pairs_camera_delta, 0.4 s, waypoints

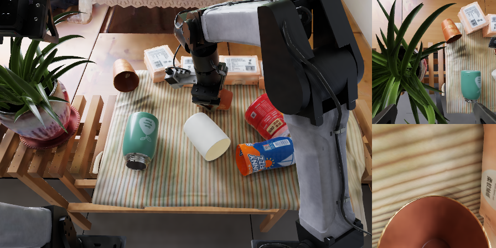R 72 -71 706, 19 46 87, 27 -87 41, 66. L -263 -144 426, 4 15 99, 100 1 -4, 92. Camera 562, -2 -59 -81

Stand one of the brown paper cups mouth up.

R: position x=+5 y=-22 z=-38 rotation rx=+0.8 ry=-1.3 rz=+1.9 grip=-4
